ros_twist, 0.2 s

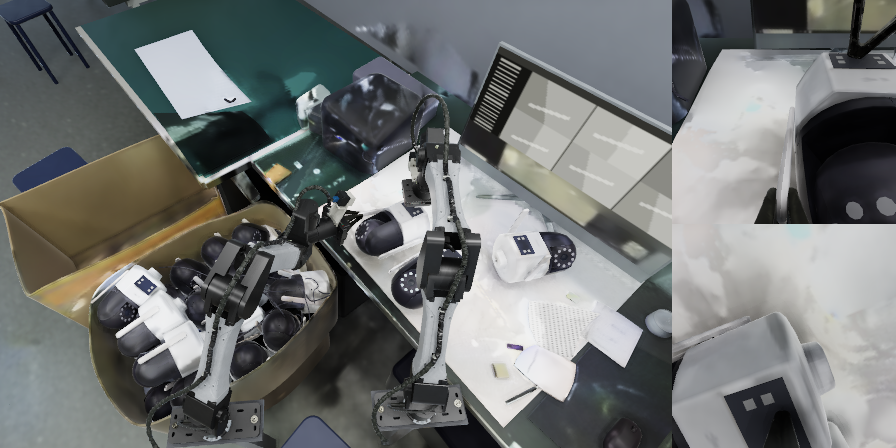R 475 -290 144, 22 3 -97, 3 -100 -3, 0. L 480 -137 98, 44 -87 -22, -89 -46 4, 8. Camera -126 -44 981, 55 -3 -83, -7 -100 -1

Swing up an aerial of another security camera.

right_twist: {linear: {x: 0.005, y: 0.001, z: 0.002}, angular: {x: -0.01, y: -0.01, z: 0.00}}
right_gripper: {position: 0.000}
left_twist: {linear: {x: 0.037, y: -0.047, z: 0.030}, angular: {x: -0.02, y: 0.00, z: 0.01}}
left_gripper: {position: 0.004}
